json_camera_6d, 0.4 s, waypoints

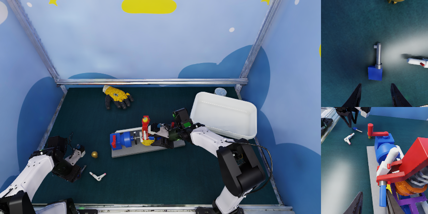R -33 156 854, -85 31 41, -2 -82 57, 32. L -395 312 841, 4 56 83, 93 29 -24, 45. Camera 883, 0 -64 -77
{"right": {"position": [-0.033, 0.156, 0.854], "rotation": [-0.518, -0.478, -0.709, -0.025, -0.821, 0.571], "gripper": 0.032}, "left": {"position": [-0.395, 0.312, 0.841], "rotation": [0.373, -0.777, 0.506, 0.927, 0.289, -0.240], "gripper": 0.045}}

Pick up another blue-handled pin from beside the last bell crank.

{"right": {"position": [-0.033, 0.156, 0.854], "rotation": [-0.518, -0.478, -0.709, -0.024, -0.821, 0.571], "gripper": 0.032}, "left": {"position": [-0.393, 0.318, 0.861], "rotation": [0.377, -0.793, 0.479, 0.925, 0.292, -0.244], "gripper": 0.045}}
